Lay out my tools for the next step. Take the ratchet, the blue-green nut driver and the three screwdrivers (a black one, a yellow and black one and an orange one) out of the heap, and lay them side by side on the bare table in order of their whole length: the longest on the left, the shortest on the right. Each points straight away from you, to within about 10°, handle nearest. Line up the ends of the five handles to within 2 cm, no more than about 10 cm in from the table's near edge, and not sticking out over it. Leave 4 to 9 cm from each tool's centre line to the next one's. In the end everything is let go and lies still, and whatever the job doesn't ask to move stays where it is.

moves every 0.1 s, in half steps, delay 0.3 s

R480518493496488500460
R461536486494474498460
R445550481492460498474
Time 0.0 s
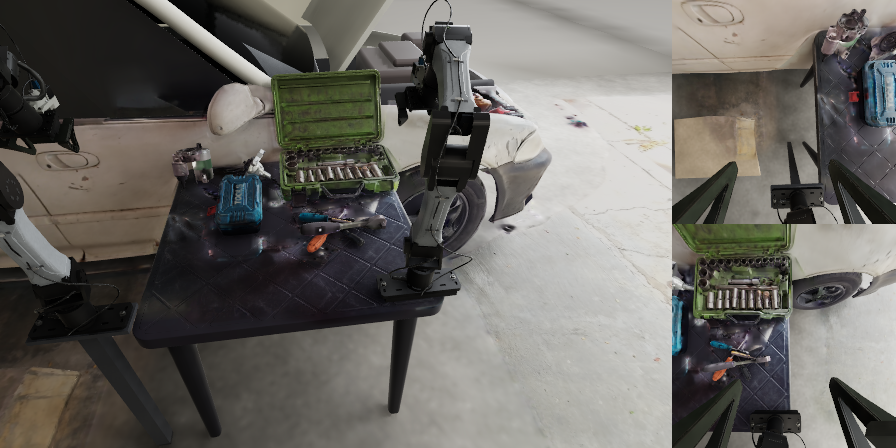C539 R549605476492588547599501514092 L335607446496590543599499511092

R439544477494452498491
R439538477496448498500
R439534479498446498500
R443534479498446498500
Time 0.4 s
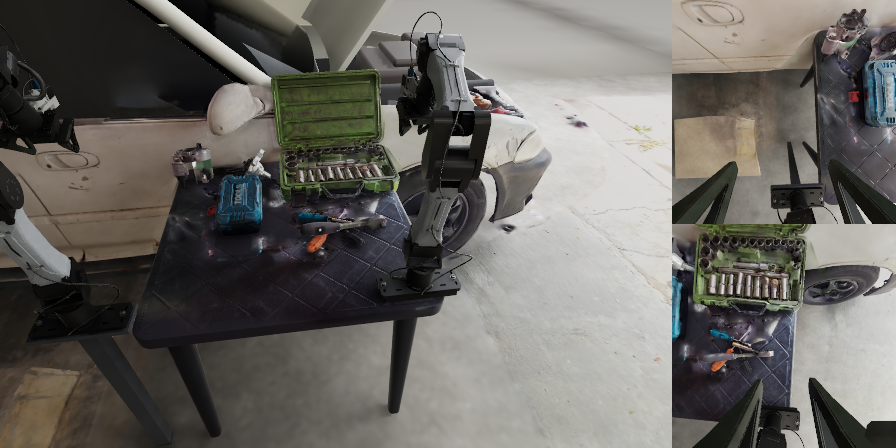C539 R544613475488591540597502526047 L335607446496590543599499511092

R445532479498444498500
R447532479498444496500
R447532481498444496500
R449534484496444496500
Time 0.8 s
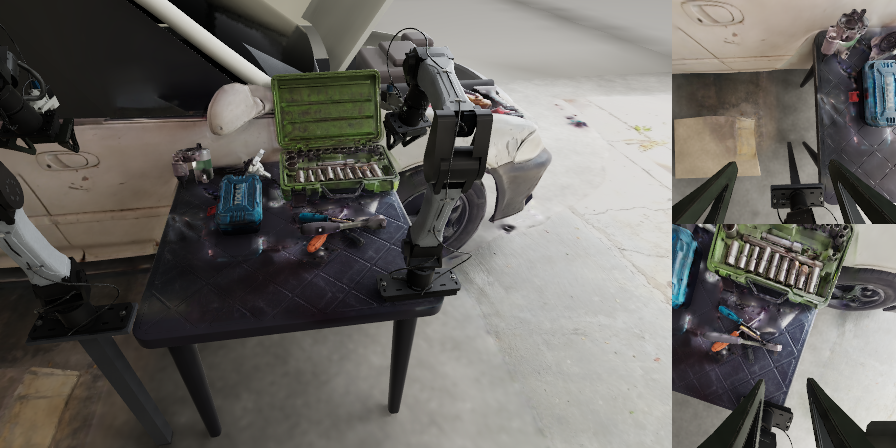C539 R535620471481593530587502549045 L335607446496590543599499511092

R449536484494444496500
R449540486494444494500
R451540484496444494500
R453540484496444494500
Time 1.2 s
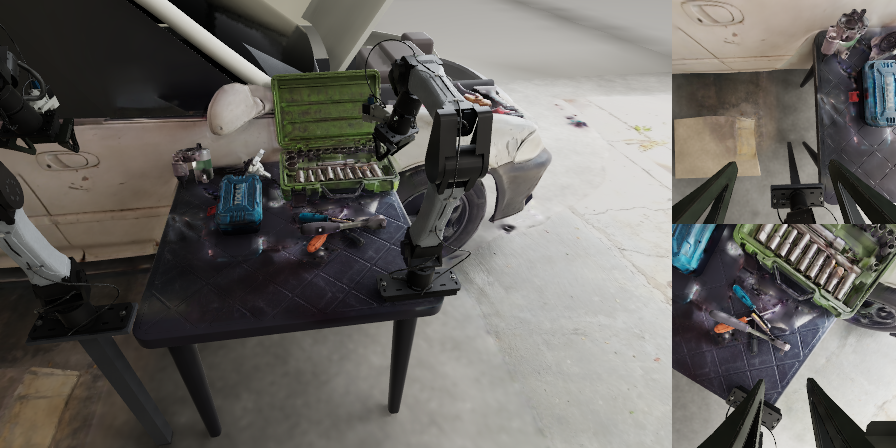C539 R527627468477595520569501573045 L335607446496590543599499511092

R455542484496444492500
R455544486496444492500
R457544484496446490500
R459546484498446490500
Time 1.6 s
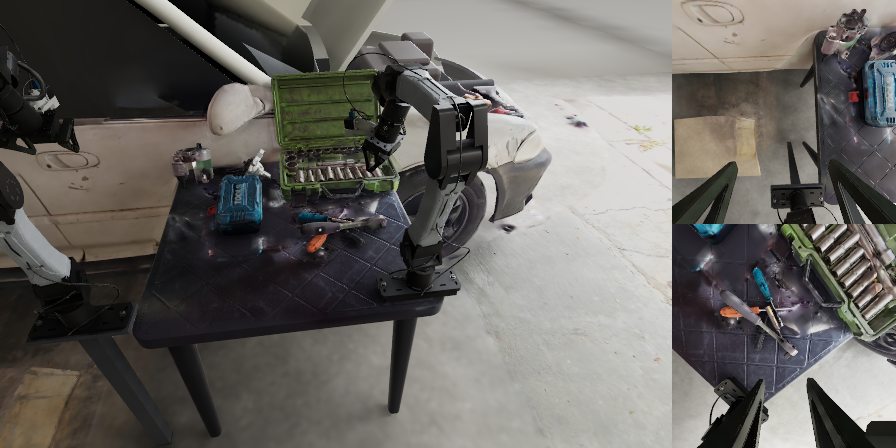C539 R521632465477597512549501587045 L335607446496590543599499511092

R461548484501446488500
R461552484501446488500
R463554484501446488500
R463560484501446486500
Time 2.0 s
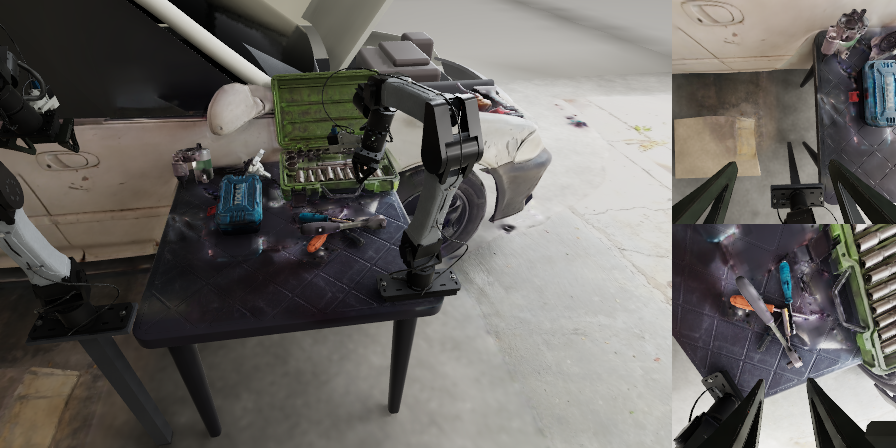C539 R513639463479598503524502597045 L335607446496590543599499511092

R463564484503446486500
R476544489502462490500
R486544489500468490500
R490542496502472492500
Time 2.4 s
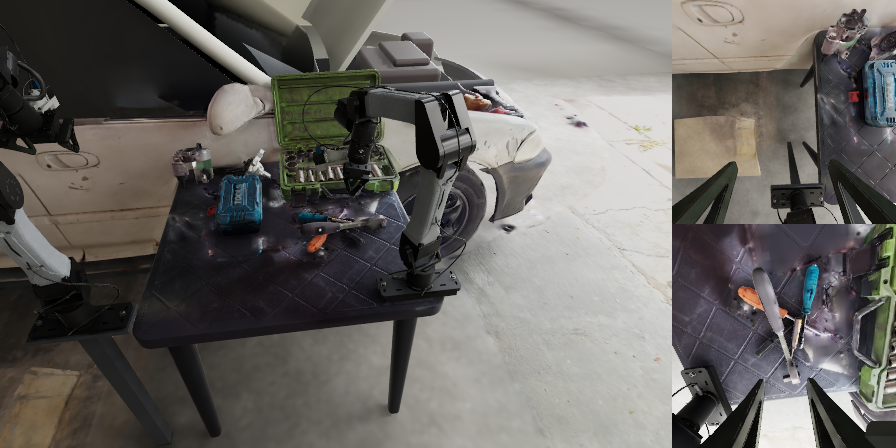C539 R505650460485599498494501600045 L335607446496590543599499511092

R488548491500470492500
R494538492500476492500
R498530496500484496500
R500528498502490498500
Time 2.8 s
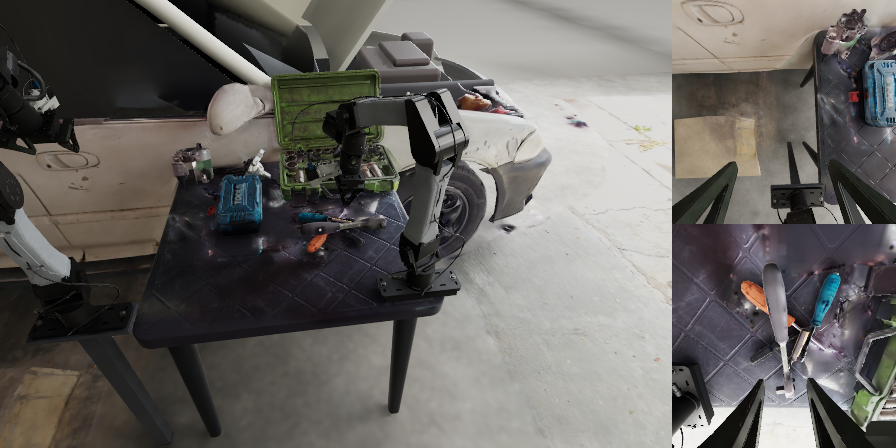C539 R502656459489599496480501598045 L335607446496590543599499511092

R500528496500494498500
R502526494498496496500
R500524496
R500524496
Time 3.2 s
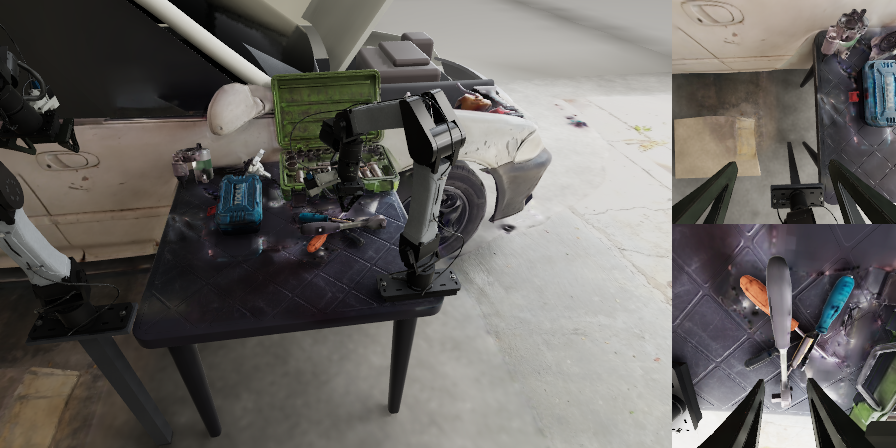C539 R502661459490599497475501597045 L335607446496590543599499511092

R500524496
R500520496
R500514496
R500510496
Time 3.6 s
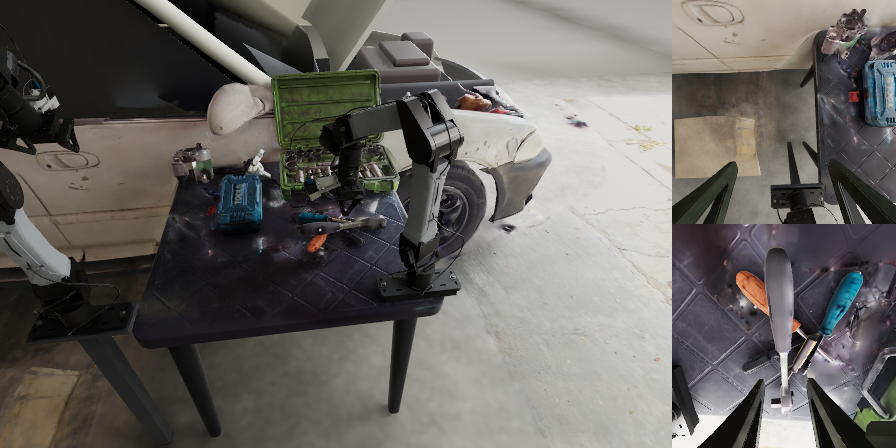C539 R502663459490599496475501597045 L335607446496590543599499511092

R500508496
R500508496
R500508496
R500506498
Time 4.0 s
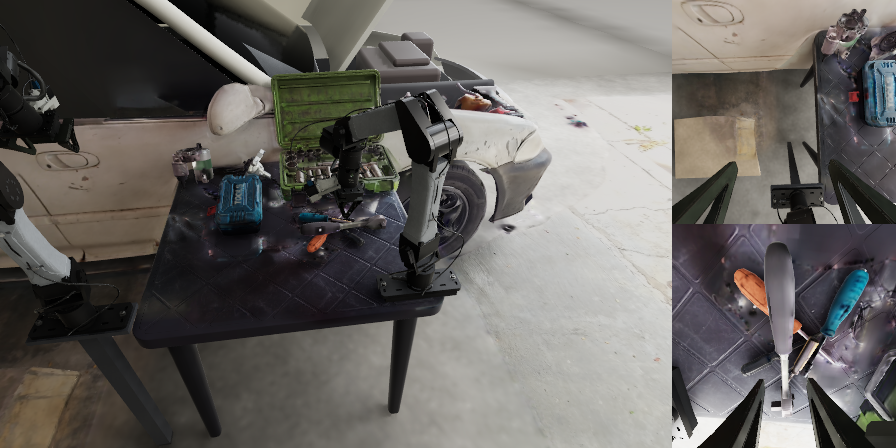C539 R502664459490599496475501597045 L335607446496590543599499511092

hold
hold
hold
hold
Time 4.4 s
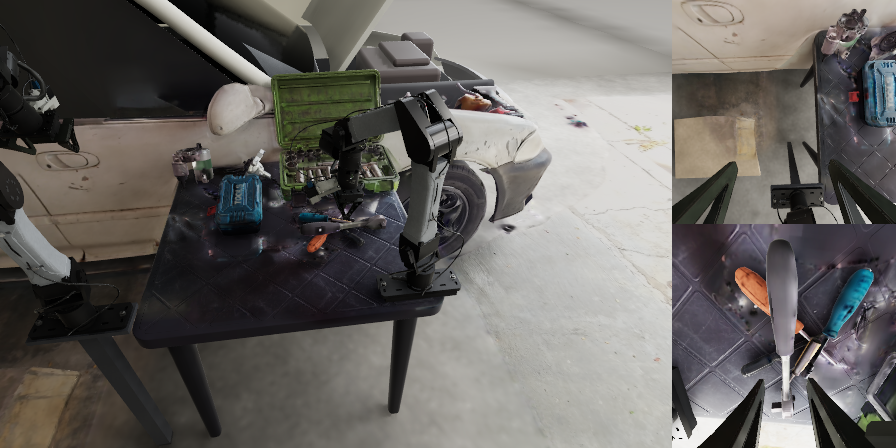C539 R502665458491600496474502596045 L335607446496590543599499511092

R506518500500498502484
R512532503500498502484
R516532499498500500493
R512528501
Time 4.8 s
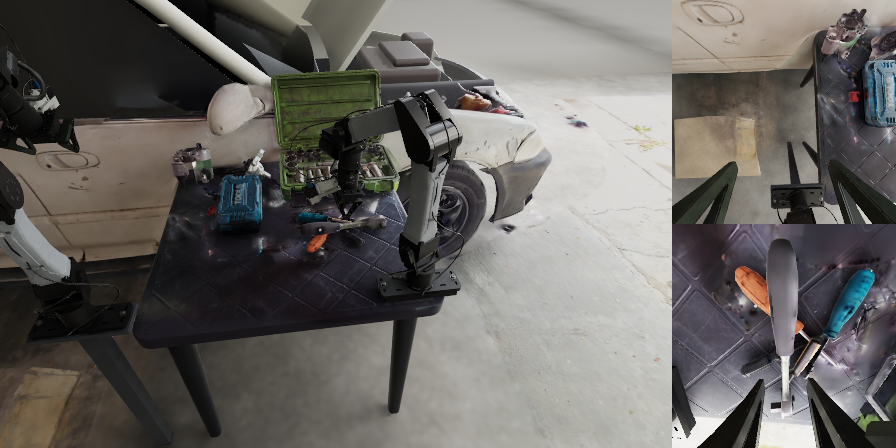C539 R502666458491600496473501596041 L335607446496590543599499511092

R508524504
R506524504
R506518502
R506516502
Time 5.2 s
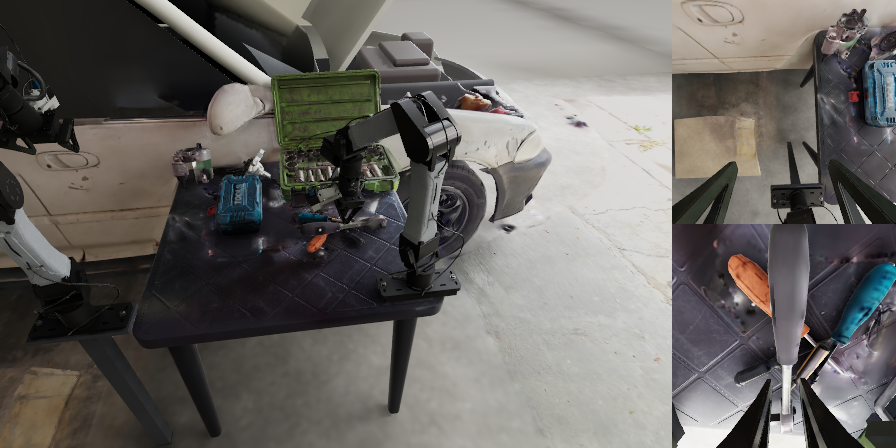C539 R503672458491600497471501596029 L335607446496590543599499511092

R506514502
R506516502
R506516502
R506512502
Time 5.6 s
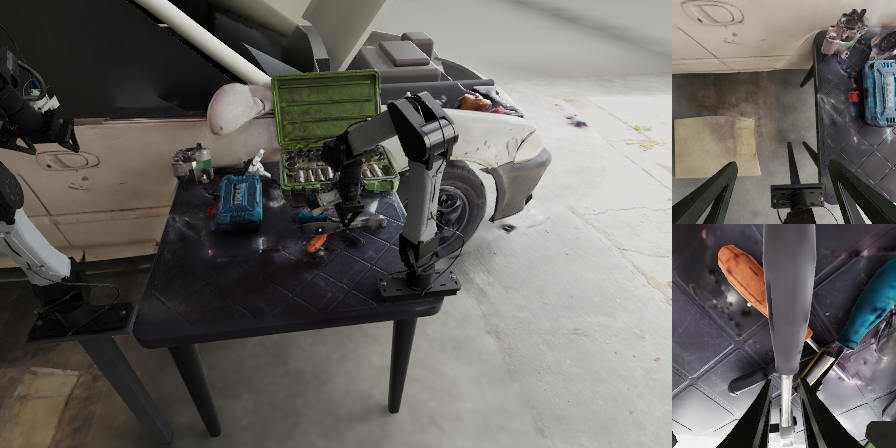C539 R503674458491600496471501596029 L335607446496590543599499511092

R506506502
R506502504
R506500504
R506500504
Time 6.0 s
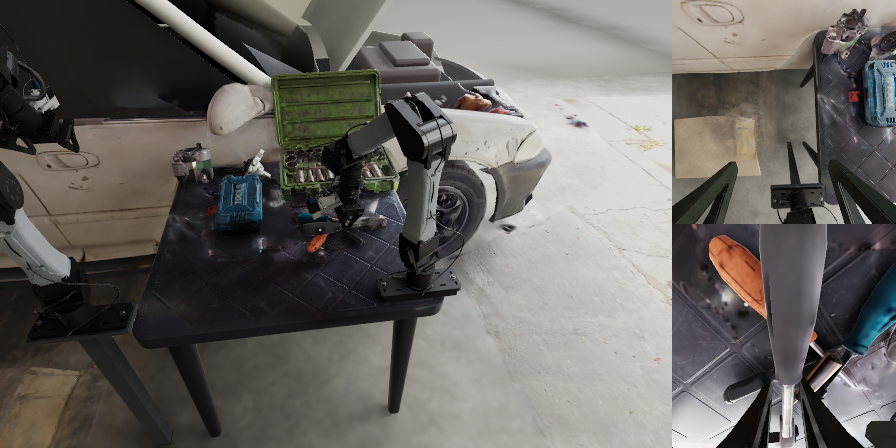C539 R503677458491600496471501596029 L335607446496590543599499511092

R504500504
hold
hold
hold
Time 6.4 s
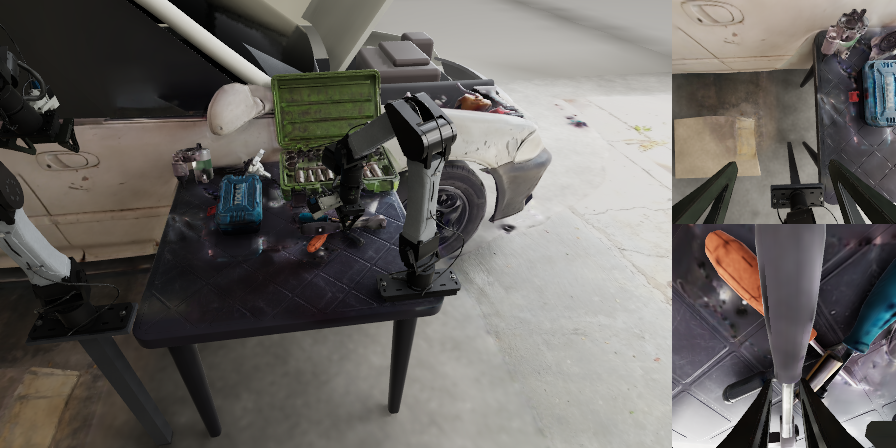C539 R504677458491600496472501596029 L335607446496590543599499511092

hold
R498500500500500502470
R498500500500500502470
R498500498500500500485
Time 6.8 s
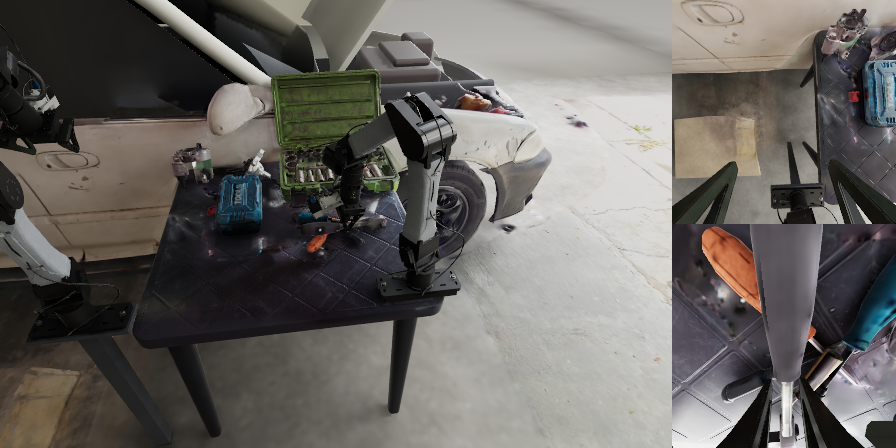C539 R504677458491600496472501596029 L335607446496590543599499511092

R498500498500500500485
R498500498500500500485
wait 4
R496488504
R492478508
R492454510
R489432514502498502490
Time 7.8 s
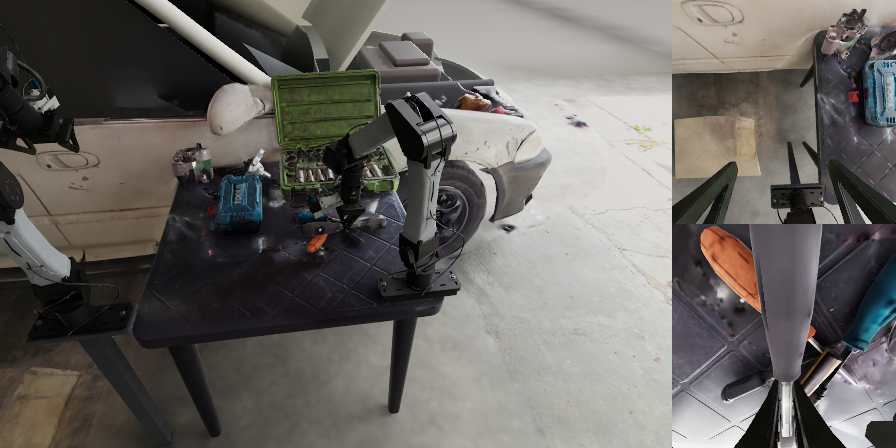C539 R504677458491600496472501596015 L335607446496590543599499511092

R465404514508486506490
R439384515514474511490
R416398502517464513490
R406420490517460513490
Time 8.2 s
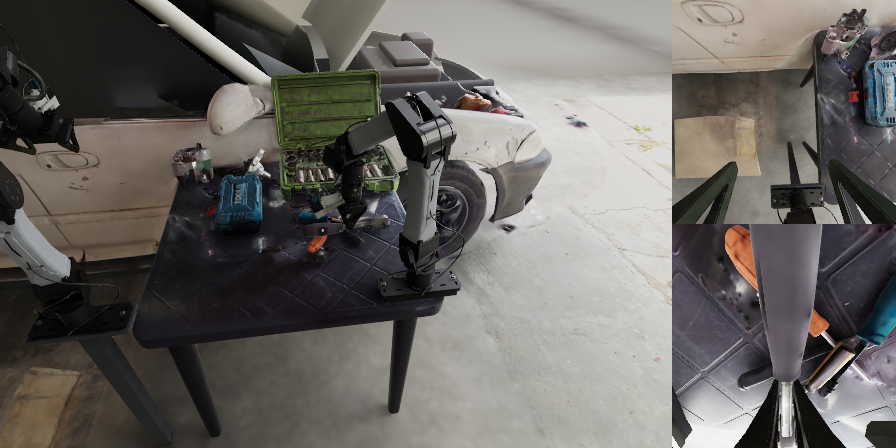C539 R506673455496599489472510596015 L335607446496590543599499511092

R415440482514464511490
R419452478512464507490
R415460478510462504490
R427466483510466504490
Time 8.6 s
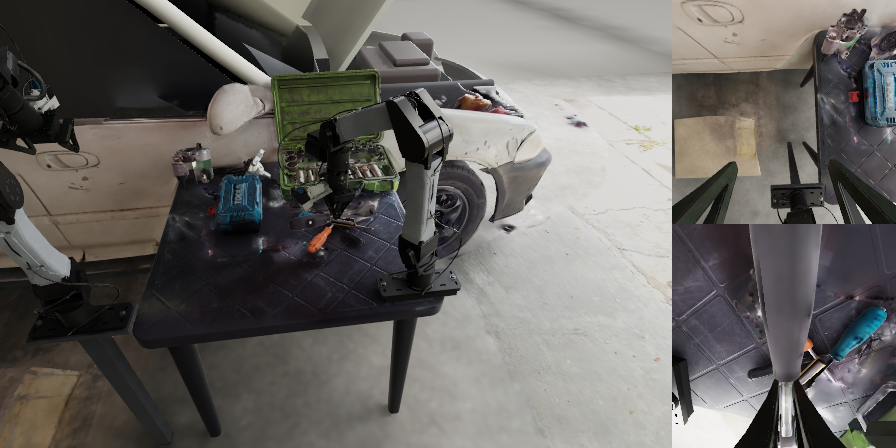C539 R494663452496600491454506588015 L335607446496590543599499511092

R425466480510464506490
R421464480510462506490
R429464485510466508490
R425466480510464508490
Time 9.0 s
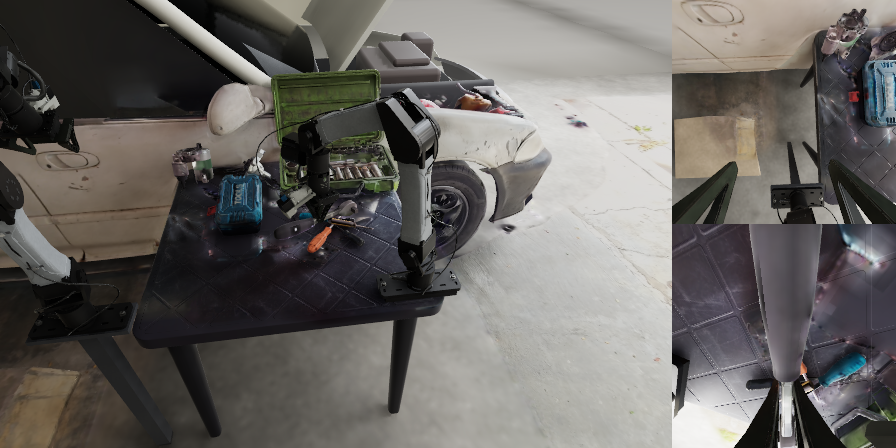C539 R485662446498600491440506580015 L335607446496590543599499511092

R423468476510460508490
R431468483510466508490
R427470479508464508490
R423468476508460506490
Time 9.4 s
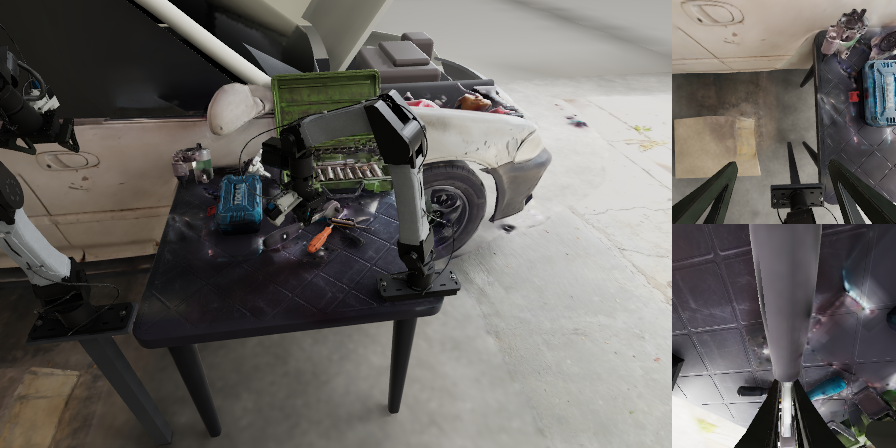C539 R474662441501600492425506566015 L335607446496590543599499511092

R431468483508466508490
R427470475508462510490
R425468472508460508490
R431468479508466510490
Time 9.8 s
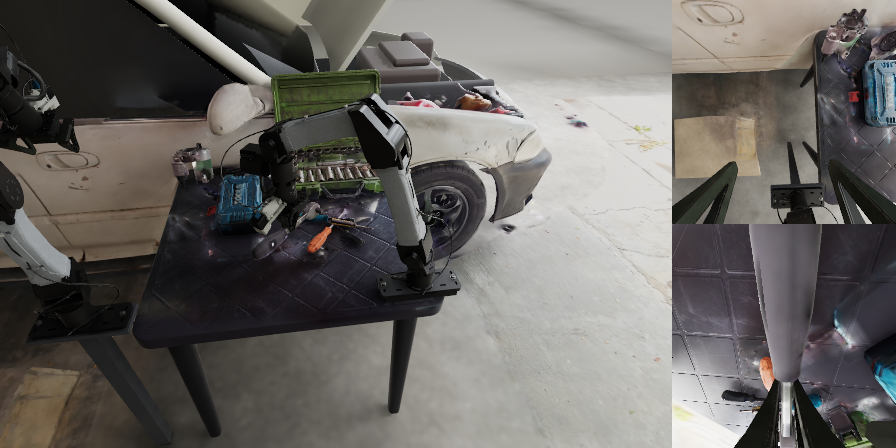C539 R464662435503600493414506551015 L335607446496590543599499511092

R427472473508462510490
R425472472508460510490
R429472477508464510490
R425476470508464510490
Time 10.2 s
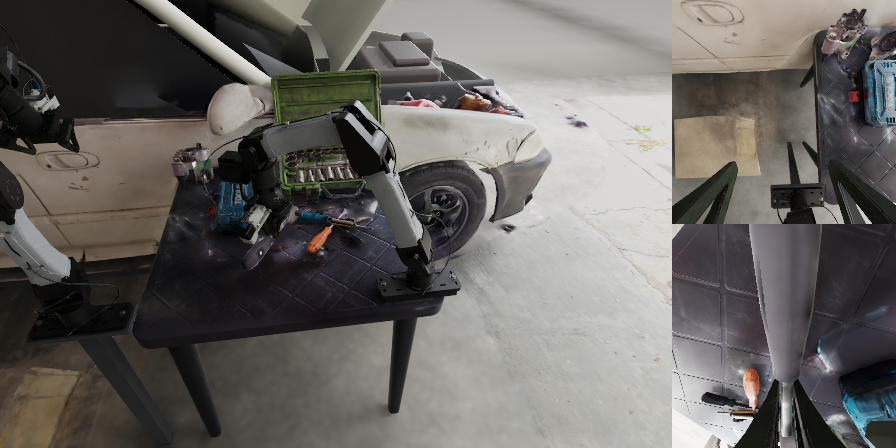C539 R456662431504600493407506537015 L335607446496590543599499511092

R423478468508462510490
R423480472507464512490
R427492471508464510490
R429502471508462508490
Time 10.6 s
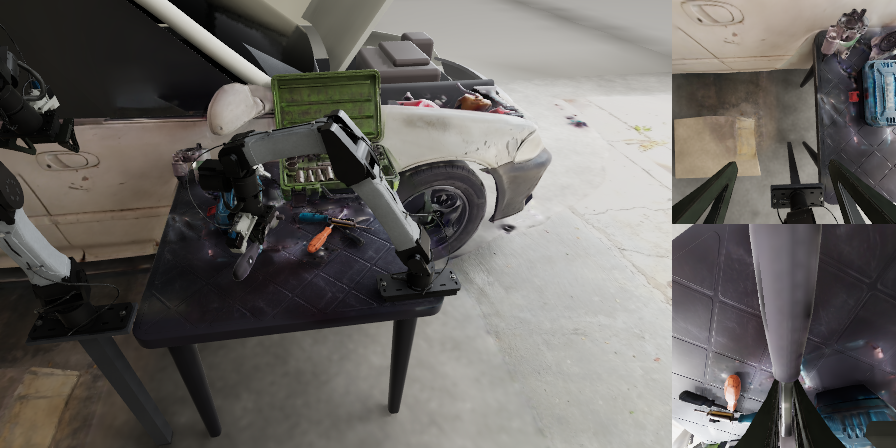C539 R445664425505600495402506518015 L335607446496590543599499511092

R429506473508464510490
R449516482508468510490
R470514491506472510490
R480510501506476510490
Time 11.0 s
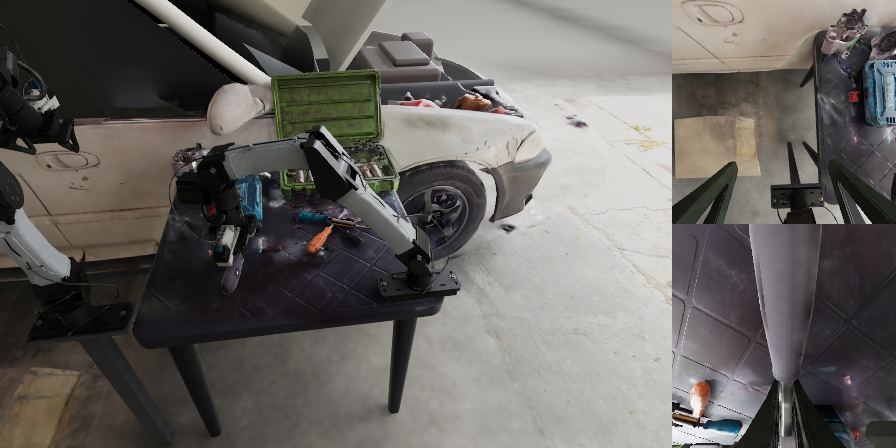C539 R436669420505600496400505503015 L335607446496590543599499511092

R494508504506482504490
R498506504506486502490
R494504504506490504490
R494502504506494504490
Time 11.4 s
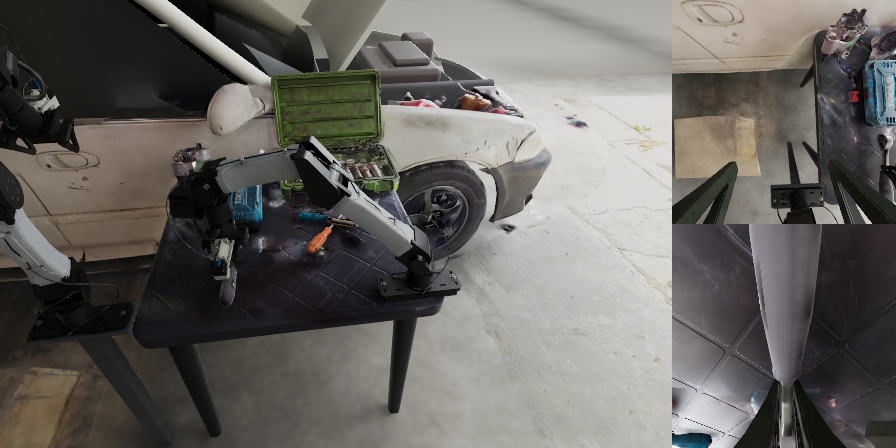C539 R432676418503600497400503491015 L335607446496590543599499511092

R496502502504496502490
R496500502504496502490
R494502502504496504490
R496506500504496502490
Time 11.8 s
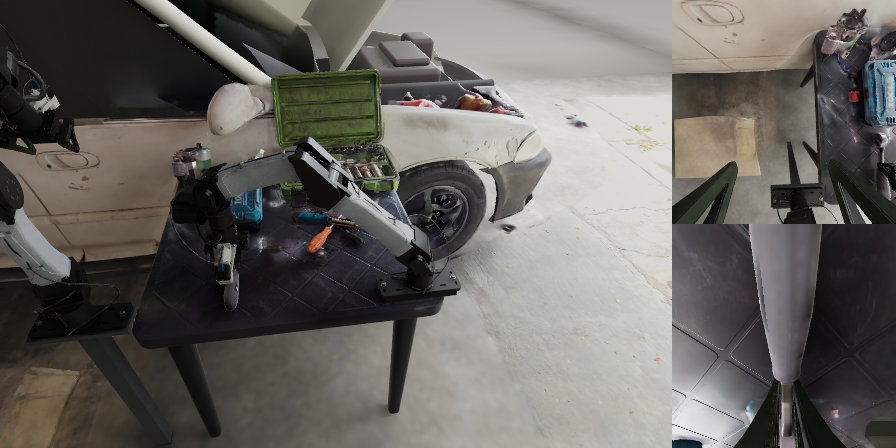C539 R432679418503600498401503488015 L335607446496590543599499511092

hold
hold
hold
hold
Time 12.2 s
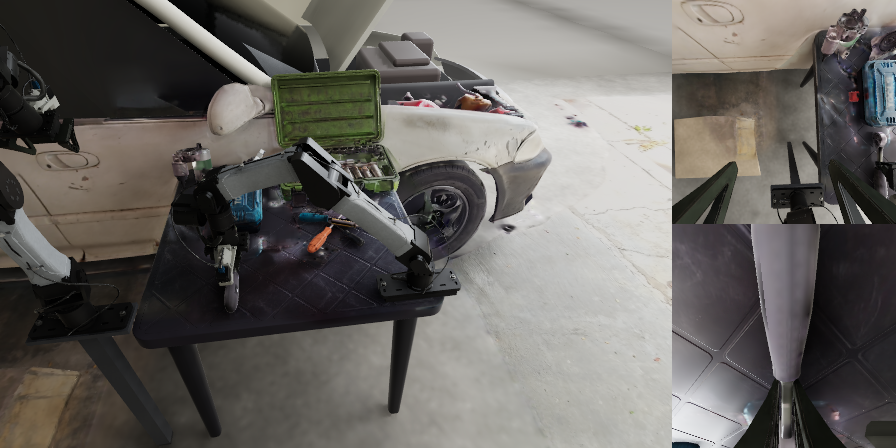C539 R432680418502600499401502488015 L335607446496590543599499511092

R498500498502496502531
R498500498502496502531
R500498498502496500522
R500494498
R498492498
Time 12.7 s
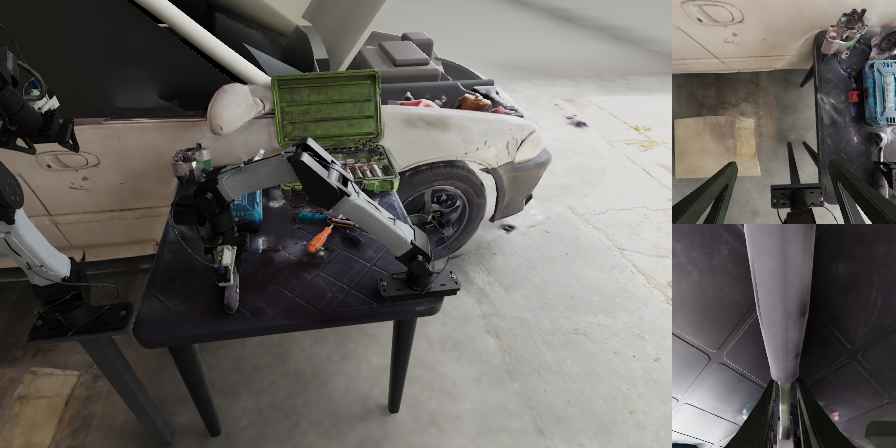C539 R431681418502600499401502488033 L335607446496590543599499511092

R498494500
R492482502
R486472503
R482450505
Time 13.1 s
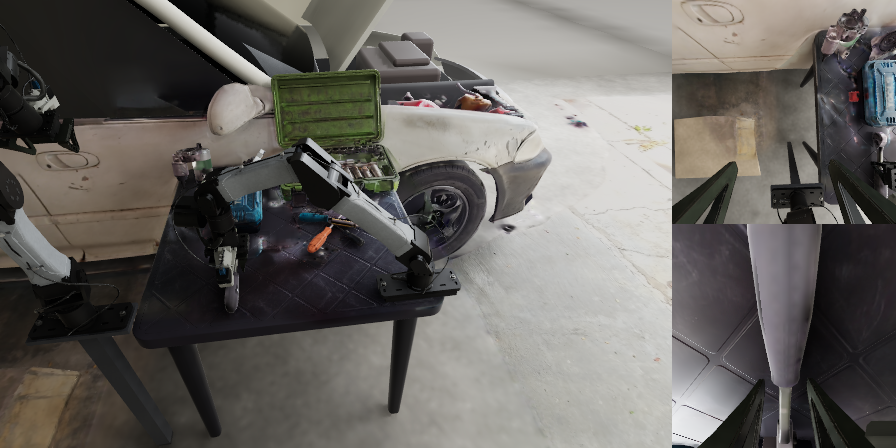C539 R432681418502600499401502486045 L335607446496590543599499511092

R482442505502502504500
R499442516502518502500
R509442526502532502500
R526452543504546500500
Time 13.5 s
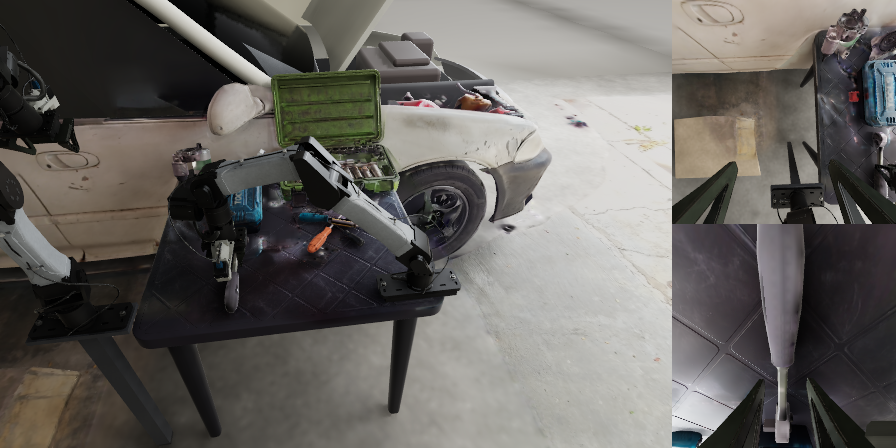C539 R431674418502600499401502486045 L335607446496590543599499511092

R531450560506554506500
R539450572506560508500
R545456572506562506500
R545466566506562506500
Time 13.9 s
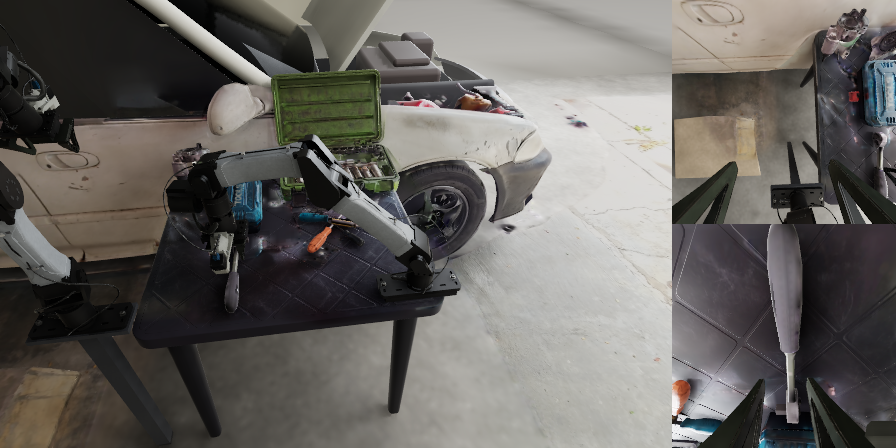C539 R434669419505600499400505496045 L335607446496590543599499511092

R545476558504560504500
R545478558504560502500
R543476558506560502500
R541478558506562504500
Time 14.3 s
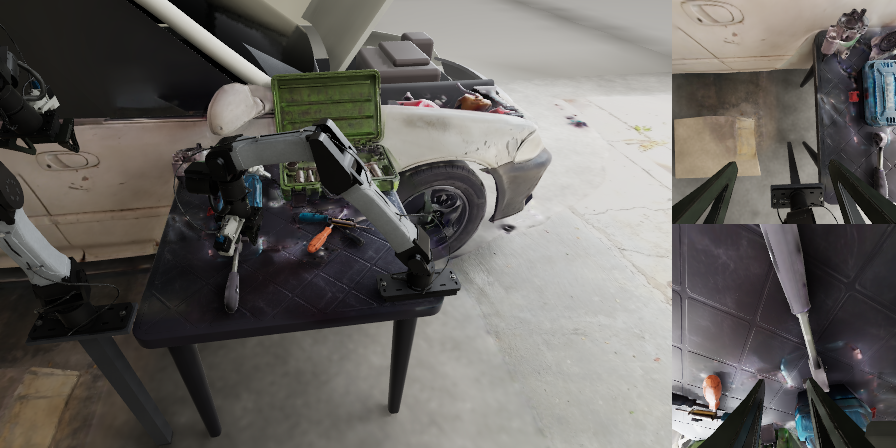C539 R441665429504600500403504523045 L335607446496590543599499511092

R541478556506562504500
R543478556506562504500
R543480556506560504500
R543482556506560504500
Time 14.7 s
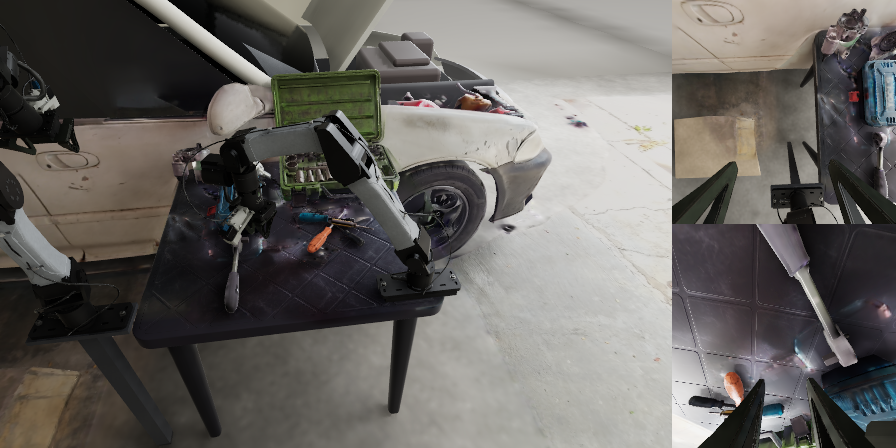C539 R448665436505600500412505548045 L335607446496590543599499511092

R542482554506560502500
R544484554506560502500
R544484554506560502500
R546484554506560502500
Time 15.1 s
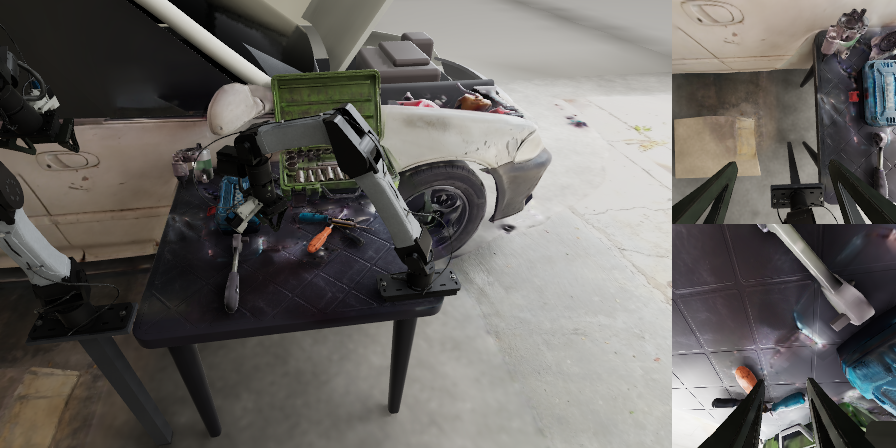C539 R455664445506600500431504572045 L335607446496590543599499511092

R545482556506562504500
R547484556506560504500
R547484558506560502500
R549486558506560502500
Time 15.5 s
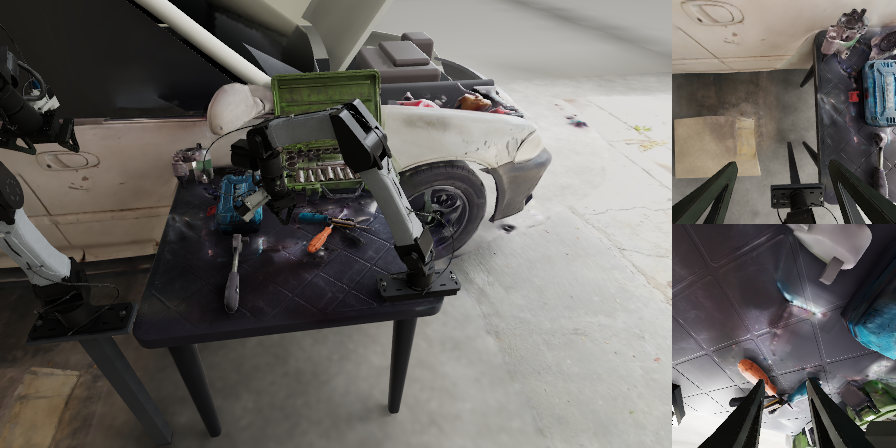C539 R461664451507600499449505586045 L335607446496590543599499511092

R551488558506560502500
R557488563506560500500
R557488565506558502500
R542486546506544502500
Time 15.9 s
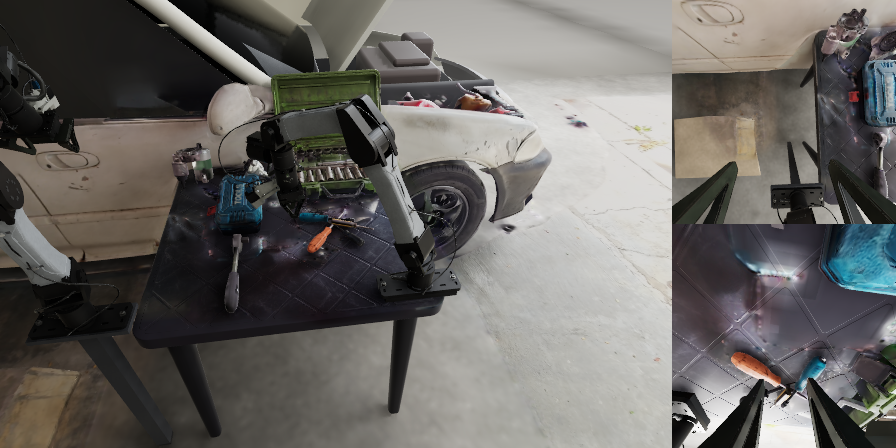C539 R468664459507600498474504597045 L335607446496590543599499511092

R538492540504538502500
R534494538504534502500
R534496538504532502500
R529496531504526502500
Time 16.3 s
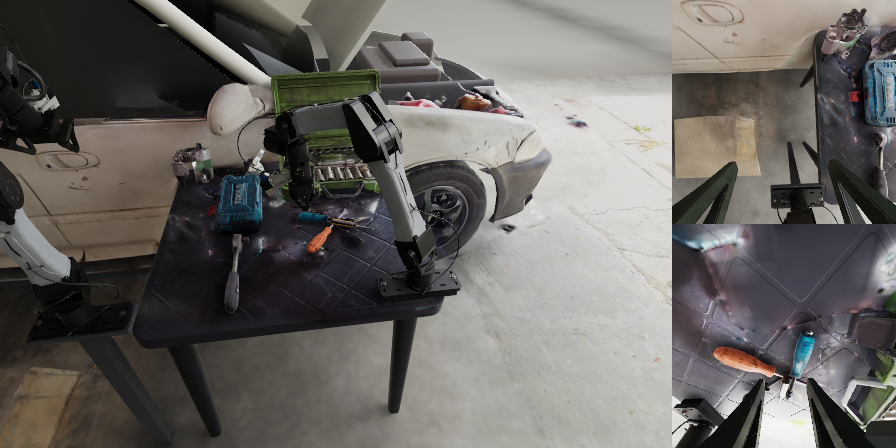C539 R476665467508600496498504600045 L335607446496590543599499511092

R519504519504518502500
R510512510504512500500
R510512506504510500500
R510512508504510500500
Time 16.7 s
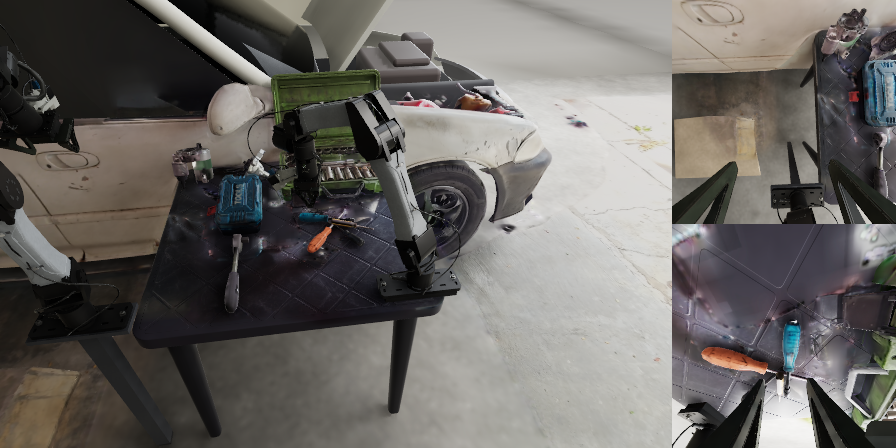C539 R480666472507600496510503599045 L335607446496590543599499511092

R510514506502508500500
R508512506502508500500
R508514506502508500500
R510512506502508500500
